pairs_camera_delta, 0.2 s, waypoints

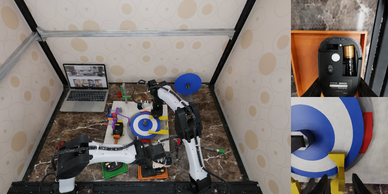R 64 108 964, -4 65 76, 4 -76 65, 43. L 29 370 799, 22 63 75, 6 76 -65, 59. Camera 879, 0 -65 -76

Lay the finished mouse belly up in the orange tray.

R: position x=-1 y=+0 z=+5 rotation rx=+0.6 ry=+0.4 rz=+0.7 grip=-1 | L: position x=+0 y=-1 z=+4 rotation rx=+1.6 ry=+0.6 rz=+0.8 grip=+13
